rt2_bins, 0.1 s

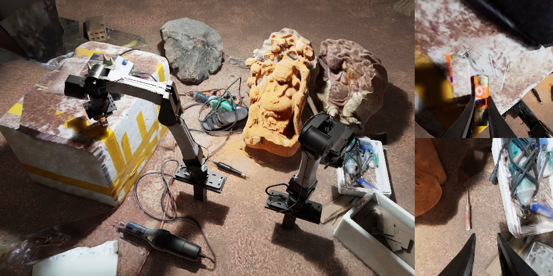R 272 -291 139, 44 -2 -90, -2 -100 1, 36. L -45 567 410, 24 29 -93, 77 -64 0, 22. Camera -767 -130 1309, 63 24 -74, 35 -94 0

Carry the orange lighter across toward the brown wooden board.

0 128 128 128 128 128 128 157 135 117 131 129 131 123 210
